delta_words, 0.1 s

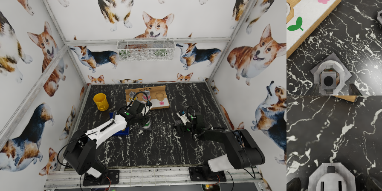R 249 857 447, -43 68 60, 82 1 57, 84. L 5 750 431, 43 79 44, 73 -2 -68, 42. Camera 878, -1 77 64, 100 1 0

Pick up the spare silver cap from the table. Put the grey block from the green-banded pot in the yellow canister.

R up 3 away 1 tipaway 1 cw 1 open 1 L down 6 away 8 tipaway 1 ccw 1 tipleft 1 open 1
